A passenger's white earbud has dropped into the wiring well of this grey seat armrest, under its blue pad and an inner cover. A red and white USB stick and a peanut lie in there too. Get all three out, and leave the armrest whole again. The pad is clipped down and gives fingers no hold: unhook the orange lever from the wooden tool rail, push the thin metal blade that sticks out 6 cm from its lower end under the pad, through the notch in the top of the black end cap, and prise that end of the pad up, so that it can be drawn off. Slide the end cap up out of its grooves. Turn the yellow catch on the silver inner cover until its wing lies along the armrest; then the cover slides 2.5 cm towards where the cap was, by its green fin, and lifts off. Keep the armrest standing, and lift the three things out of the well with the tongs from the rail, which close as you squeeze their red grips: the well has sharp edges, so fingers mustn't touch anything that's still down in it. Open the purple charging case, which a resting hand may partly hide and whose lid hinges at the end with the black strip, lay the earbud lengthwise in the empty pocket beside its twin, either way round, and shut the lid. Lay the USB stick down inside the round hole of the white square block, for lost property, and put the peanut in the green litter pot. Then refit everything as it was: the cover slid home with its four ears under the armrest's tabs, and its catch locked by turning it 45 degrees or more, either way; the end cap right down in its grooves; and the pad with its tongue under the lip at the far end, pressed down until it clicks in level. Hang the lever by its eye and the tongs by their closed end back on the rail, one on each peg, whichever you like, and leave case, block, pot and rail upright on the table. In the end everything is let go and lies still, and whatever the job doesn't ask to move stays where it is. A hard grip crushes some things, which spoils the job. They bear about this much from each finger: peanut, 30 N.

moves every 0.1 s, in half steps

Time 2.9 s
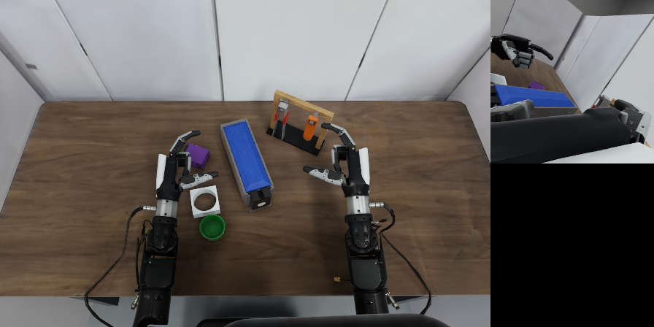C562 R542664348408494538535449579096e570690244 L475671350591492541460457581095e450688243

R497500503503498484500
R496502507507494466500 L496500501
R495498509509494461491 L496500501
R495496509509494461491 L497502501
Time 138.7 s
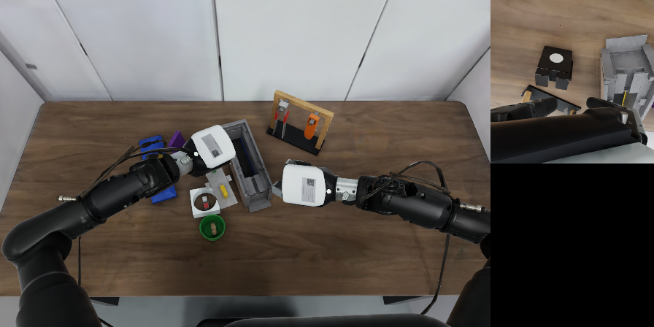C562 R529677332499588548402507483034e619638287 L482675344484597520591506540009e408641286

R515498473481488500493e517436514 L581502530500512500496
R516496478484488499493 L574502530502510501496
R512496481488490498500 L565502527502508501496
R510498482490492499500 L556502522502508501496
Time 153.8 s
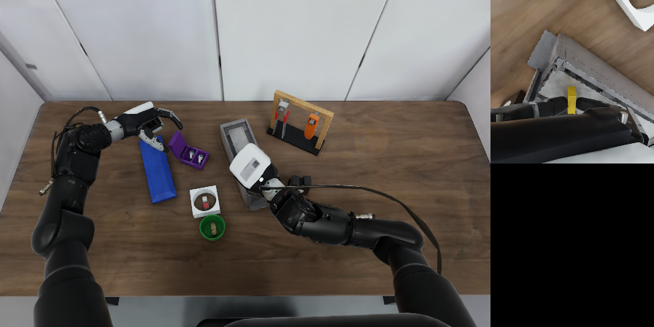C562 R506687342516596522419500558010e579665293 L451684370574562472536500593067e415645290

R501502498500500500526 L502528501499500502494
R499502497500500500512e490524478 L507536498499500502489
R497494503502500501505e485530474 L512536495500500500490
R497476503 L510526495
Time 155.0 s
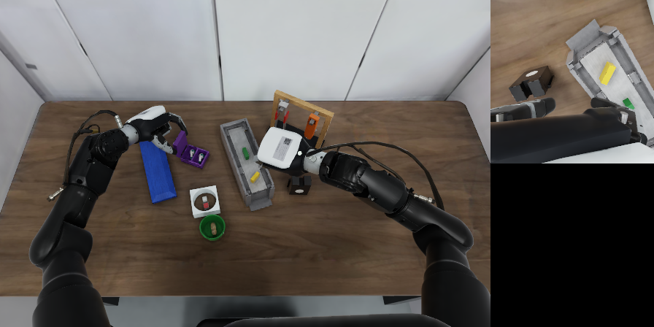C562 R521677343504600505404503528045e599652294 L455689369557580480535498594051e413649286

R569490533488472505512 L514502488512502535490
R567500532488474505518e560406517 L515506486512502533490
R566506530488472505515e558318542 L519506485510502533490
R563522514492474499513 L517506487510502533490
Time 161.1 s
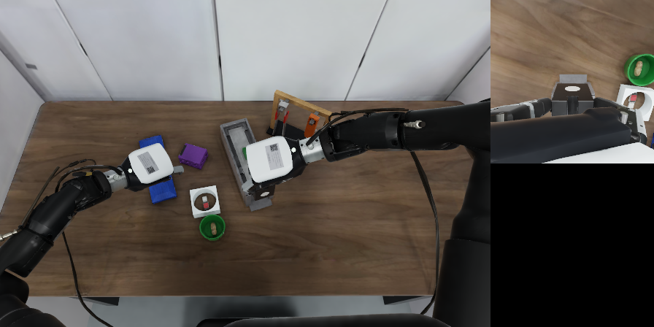C562 R512669327503600493406501466049e586591313 L445693341493598518593500536084e392644264

Re485482501 L491508501
Re481480500 L489506503500504500500
L491504503500506500500e491468514
L488506505
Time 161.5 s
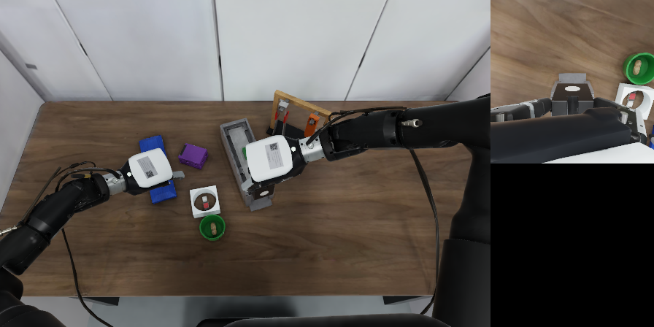C562 R511668328503600493406500466049e584589313 L445696339496599516595499532084e391641265

L487504506501504503500
Re485486501 L493498508
Re485486501 L493492508
L497490510
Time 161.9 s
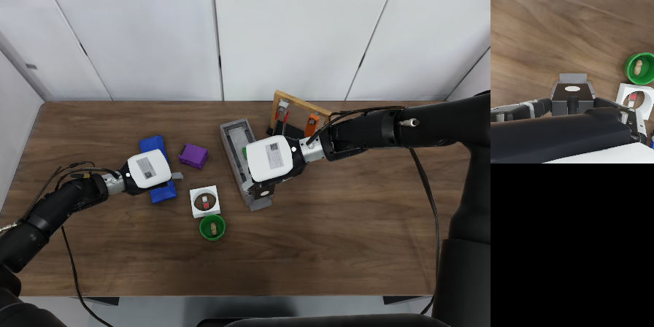C562 R512668328503600493406501466049e582588313 L444697339496599515595499532084e391639266

L498490508
L498490508
L498490506
L498492506
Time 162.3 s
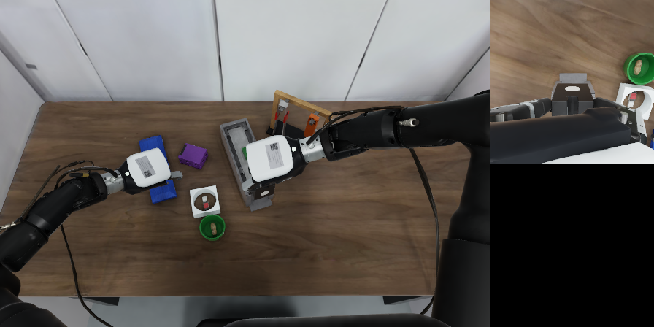C562 R512668328503600493406500467049e582588313 L443697340496599516595499532084e391639267

L499496504
hold
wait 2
R500506500
R500512500
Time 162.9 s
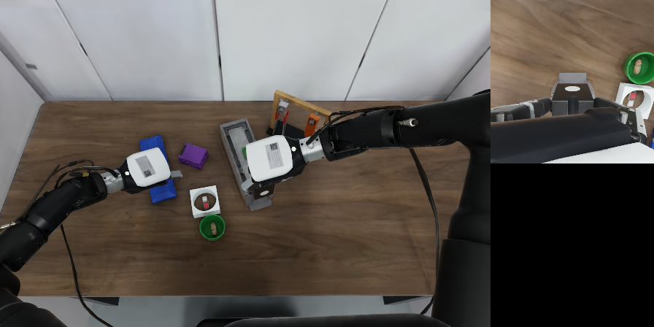C562 R511668328503600493406500467049e582588313 L443696340496599516595499532084e391639267

R500518500
R502516501
R502518501e484502505
R502520501e482502505
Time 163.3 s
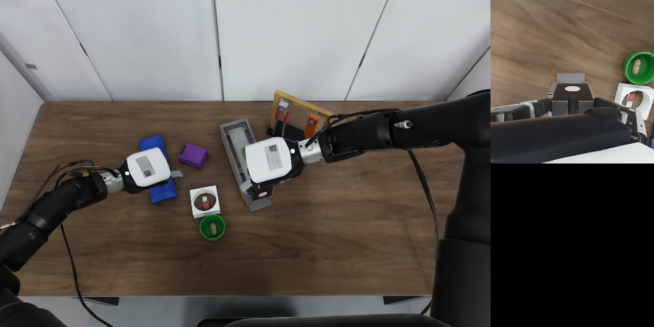C562 R510670328501600493406499466049e581589313 L443696340496599516595499532084e391639267

R504522499
R506524500
R506530500
R500500500500500500490
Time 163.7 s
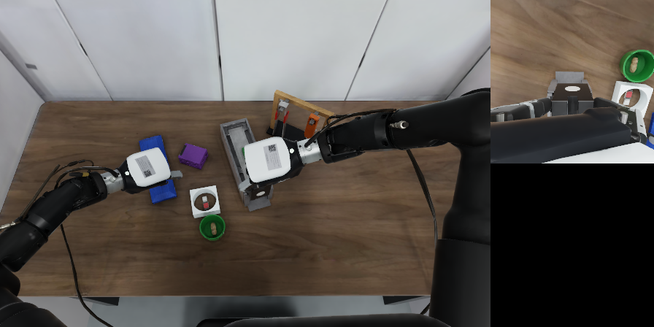C562 R510670328499600493406497466049e579589314 L443696340496599516595499532084e391639267

R500500500
hold
R504506499
R504512499
R504518499
R503522499
R503526499
R505530497
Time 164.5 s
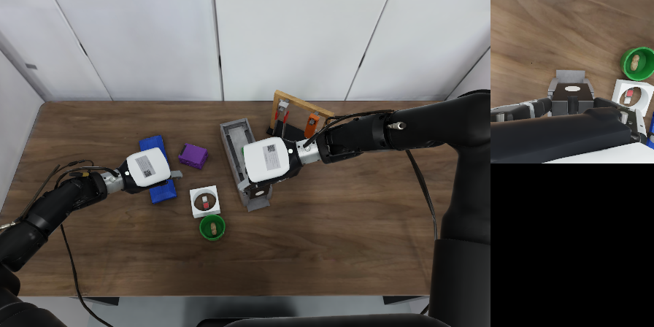C562 R509672329499600494406497467049e579590314 L443696340496599516595499532085e391639267

R506530496
R504530493
R506534494
R500500500500500500490
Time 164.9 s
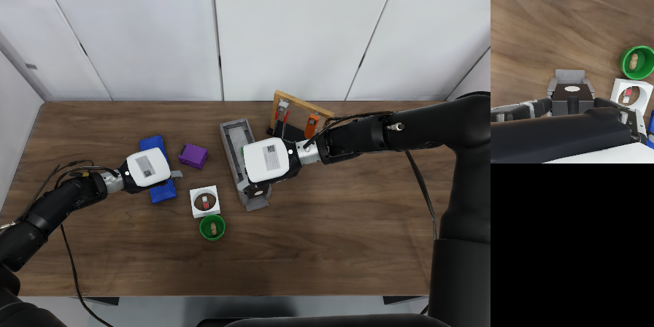C562 R509672329497600494406496467049e579591314 L443696340496599516595499532085e391639267

R500500500
R503504499
R503506499
R503512499
R503518499
R503522499
R503526499
R503532497
R500500500500500500490
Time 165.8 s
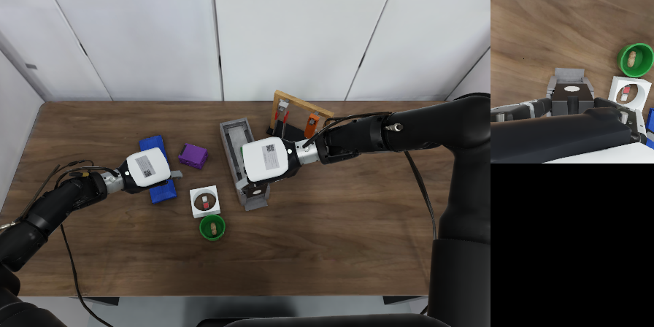C562 R508672330496600495406494467049e579592315 L443696340496599516595499532085e391639267

R500500500
hold
R503504499
R505492497498502499490
R507480498
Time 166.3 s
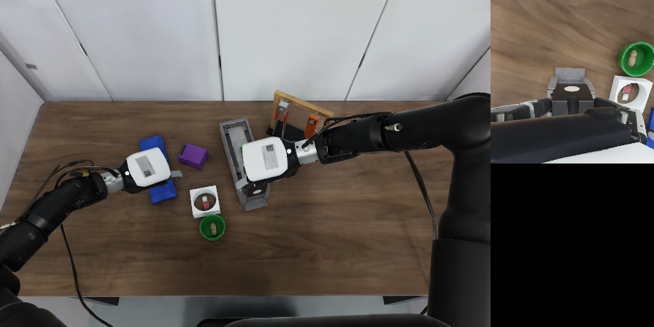C562 R508672330497600495406495468049e579592315 L443696340496599516595499532085e391639267

R506482496495504503490
R506488496494506506490
R506494494494506506490
R505494491494506506490
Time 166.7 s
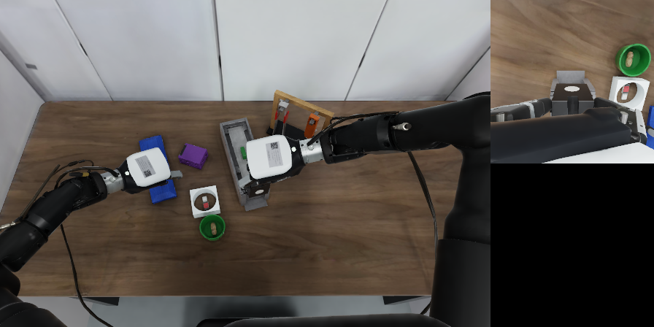C562 R509670329494599491405492471049e581591314 L443696340496599516595499532085e391639267

R502500492494504504490
R499508496e493502502
R496506499e491502503
R500506500
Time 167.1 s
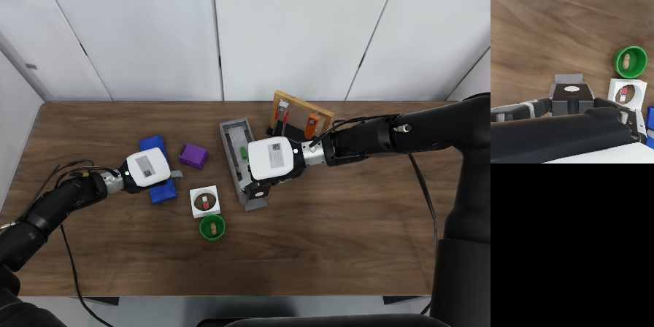C562 R509670328493599489404490473049e581591314 L443696340496599516595499532085e391639267

hold
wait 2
R499502504502498501490
R496502505
R499504504
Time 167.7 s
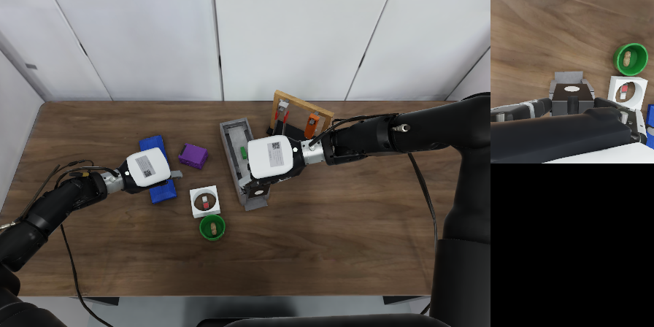C562 R509670329492599490404490473049e581591314 L443696340496599516595499532085e391639267

R501506498
R507506498
R511504499
R503504497502500494490
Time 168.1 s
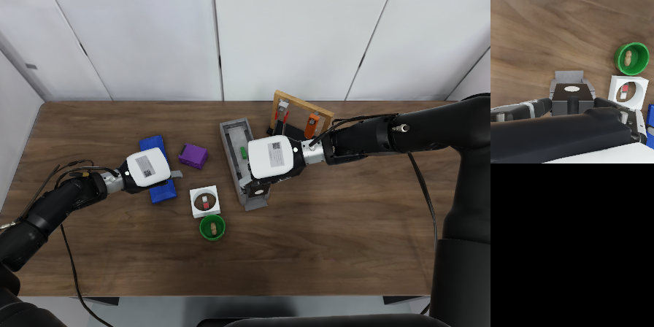C562 R509671329492599491404490472049e581591314 L443696340496599516595499532085e391639267

R494504492504500487490
R490506491504498480490
R492506491503498484490
R497508495501498492490
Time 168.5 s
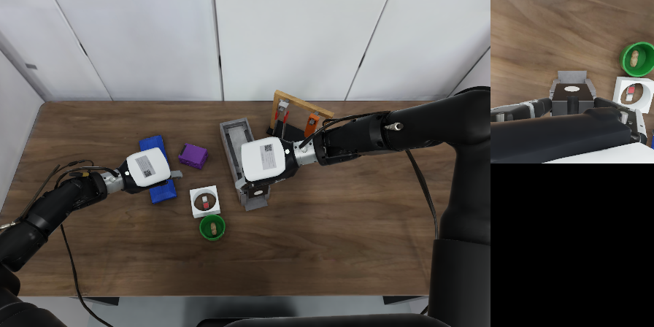C562 R508671329501600494404499472049e577588314 L443696340496599516595499532085e391639267

R500512494
R502510492
R506508489
R505510491
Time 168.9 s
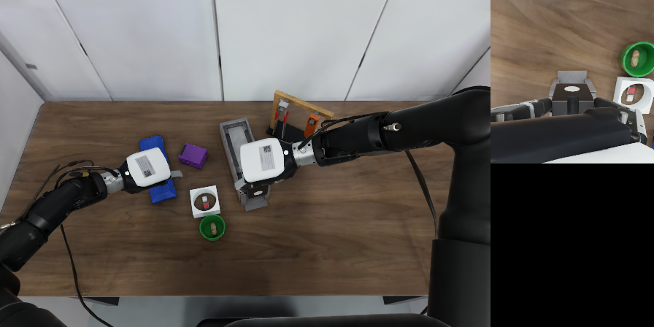C562 R508672329501600494404500472049e577588314 L443696340496599516595499532085e391639267

R502514492
R502520494
R504524495
R504528493
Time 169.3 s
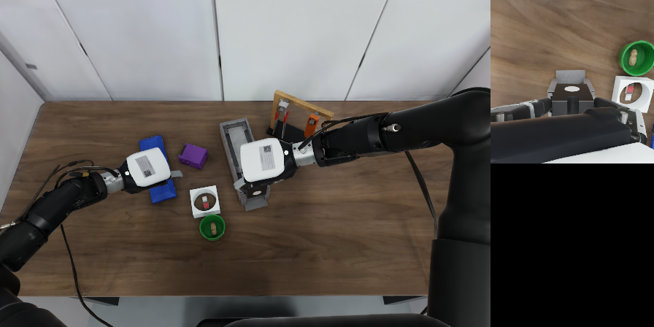C562 R507672329499600494404498473049e577589314 L443696340496599516595499532085e391639267

R500500500500500500490
R500500500
R501504498
R503504499
R506504496497500495490
R506502494496498492490
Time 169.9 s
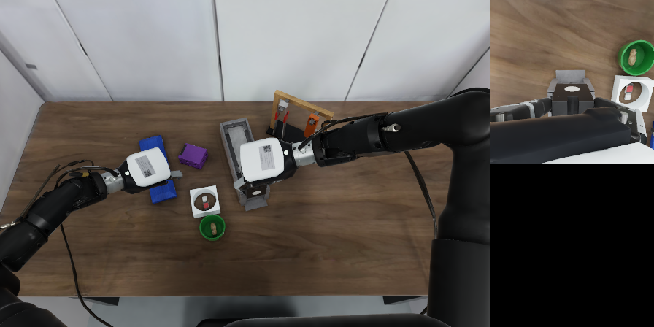C562 R507672329500600494404498473049e577589314 L443696340496599516595499532085e391639267

R508502490498498493490
R508502488
R508504490
R506504489
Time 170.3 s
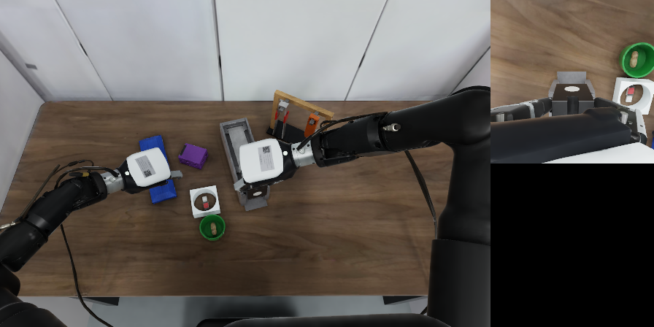C562 R507672328501600494404500472049e576588314 L443696340496599516595499532085e391639267

R504510489
R504516493
R504518493
R503520497
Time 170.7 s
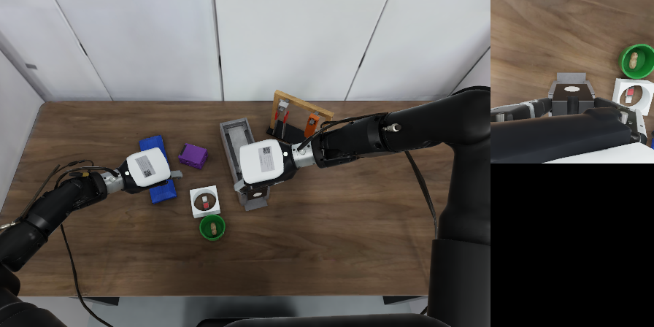C562 R507672328501600494404499472049e577588314 L443696340496599516595499532085e391639267

R506520496
R506518494
R506518494
R506518494
R506518494
R506518494
R506518494
R506518494
R506508494
R508496494
R509498492
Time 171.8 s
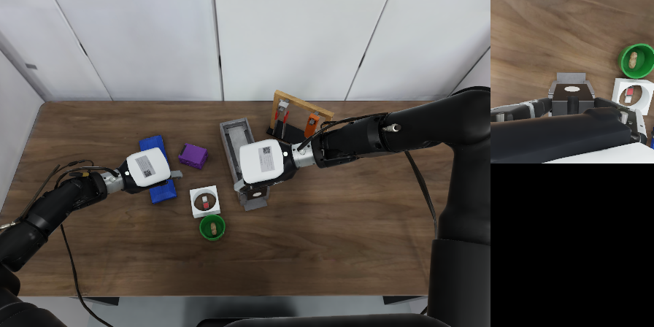C562 R507672328501600494404499472049e577589314 L443696340496599516595499532085e391639267

R509502490
R507506492
R504510495
R503514497
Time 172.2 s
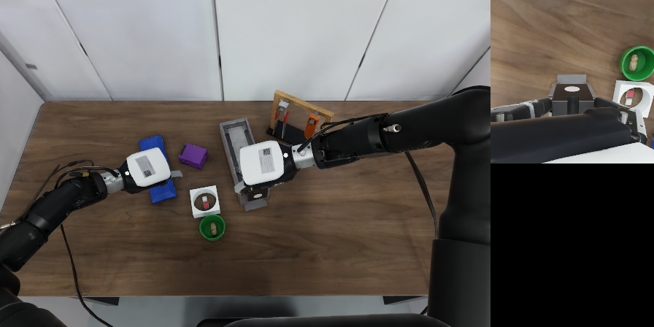C562 R508672327502600493404500472049e577588314 L443696340496599516595499532085e391639267

R501518496
R504516495
R504512495
R504508495
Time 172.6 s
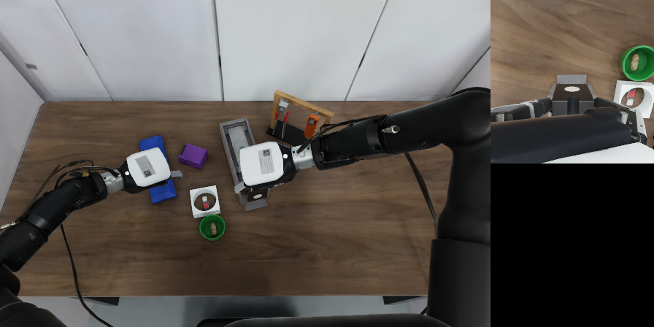C562 R508673327502600493404500473049e576589314 L443696340496599516595499532085e391639267

R506506496
R506506496
R506506496
R503506497
R503506497
R503504499
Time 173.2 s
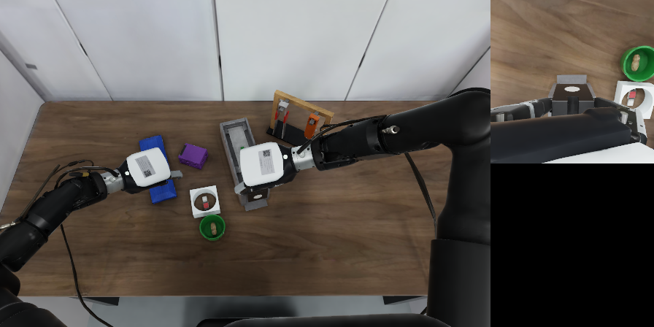C562 R508674327502600494404500472049e576590315 L443696340496599516595499532085e391639267

R503504499
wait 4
R502508501
R504512501
R503516503
R501512503
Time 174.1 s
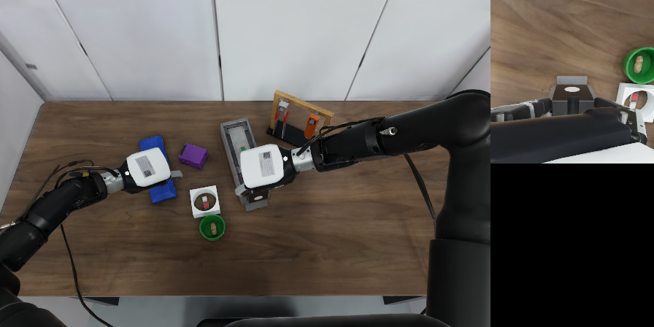C562 R508676327502600493404500472050e576591315 L443696340496599516595499532085e391639267

R501512503
R501512503
R501516503
R499516504
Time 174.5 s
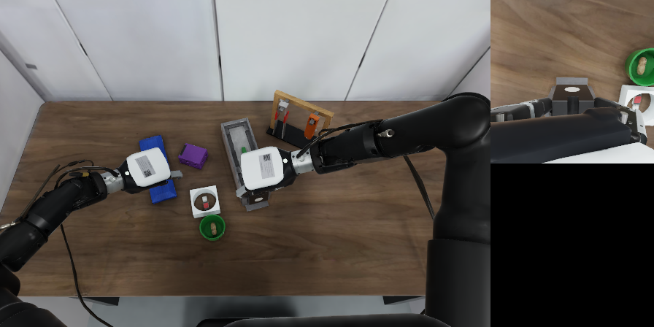C562 R508679327503600493404501472050e576593315 L443696340496599516595499532085e391639267

R499516504
R499516504e508520502
R499518504e508522502
R500500500
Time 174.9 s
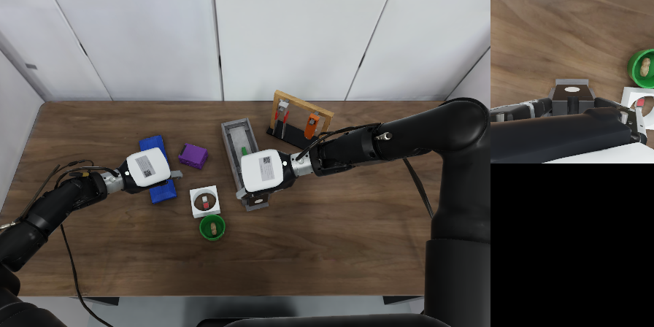C562 R508681327502600493404500472050e577596316 L443696340496599516595499532085e391639267

R500500500
hold
hold
hold
R497502503496500499490
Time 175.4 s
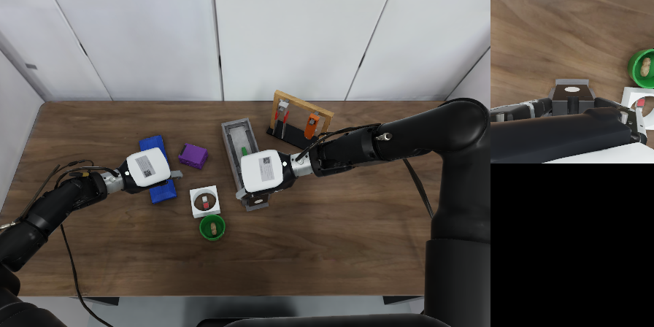C562 R508681327503600493404500472050e577596316 L443696340496599516595499532085e391639267

R495504503492502499490
R497510503494504500490
R497516501
R497516501
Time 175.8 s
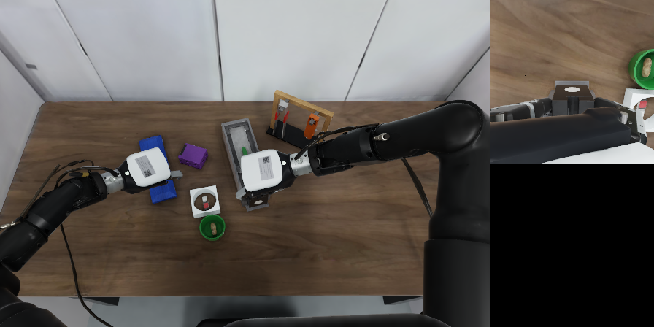C562 R508683327503599490404500473050e576598316 L443696340496599516595499532085e391639267

R497516501
R497514501500500500490
R497514501
R497516501
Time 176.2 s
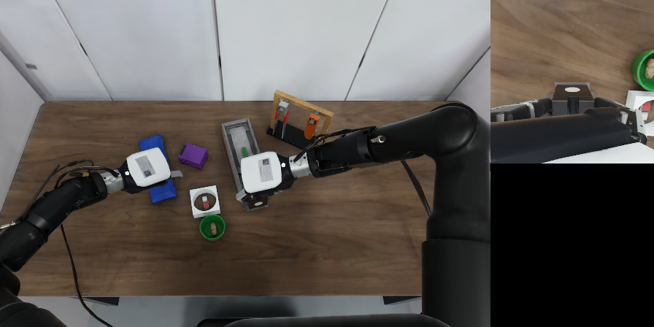C562 R508686327503599489404500473050e576600316 L443696340496599516595499532085e391639267

R497518501
R497514501
R497508501
R497506501
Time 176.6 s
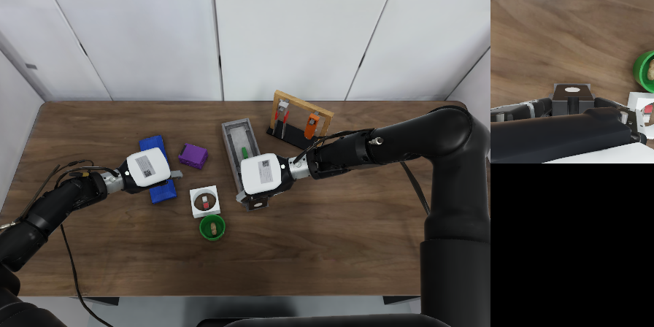C562 R508687327503599489404500473050e575602317 L443696340496599516595499532085e391639267

R497506501
R497506501
R497506501
R497506501
R497506501
R497506501
R498506499500498500530 L498514499500500500493
R498506499500498500530 L499526497500498500493
R497506501500500500517 L499534496500498500489
